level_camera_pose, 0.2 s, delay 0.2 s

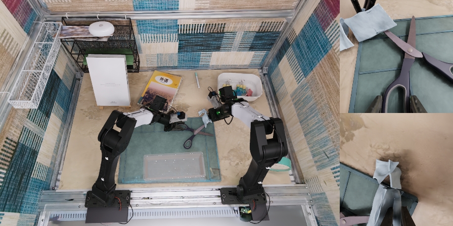R 202 954 482, -32 91 24, 91 22 35, 9. L 48 974 437, 82 56 -9, -11 0 -99, 33. Camera 997, -2 88 47, 100 2 0
R550739370468591524591522535009 L512744359582556491489500401033

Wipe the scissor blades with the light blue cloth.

R566730379483594530593505538000 L512745359582556489488498401000
